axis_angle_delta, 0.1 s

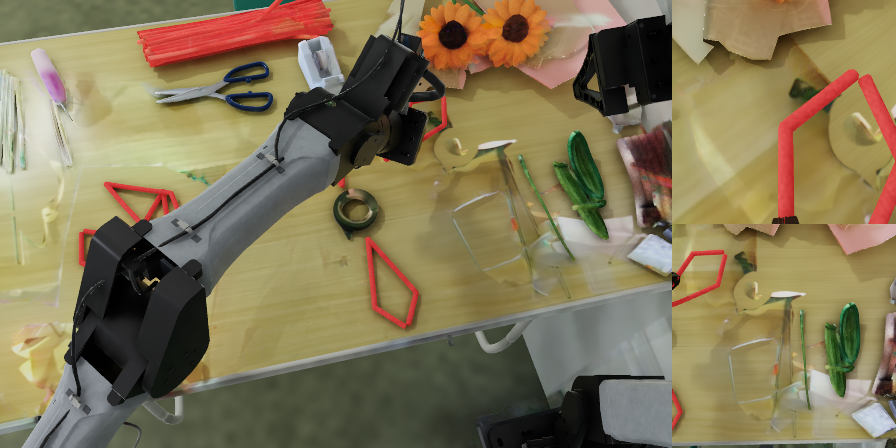R 280 -358 308, 47 -2 -88, -1 -100 1, 92. L 427 -205 85, 48 -49 -73, -61 -78 12, 2. Camera -4 1 703, 44 -13 -89, -23 -97 3

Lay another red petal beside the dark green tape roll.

right rotation: 0.05 -0.99 -0.15 0.1
left position: 0.3 0.5 -4.4; rotation: 0.85 0.40 0.35 4.1; gripper: 0.1
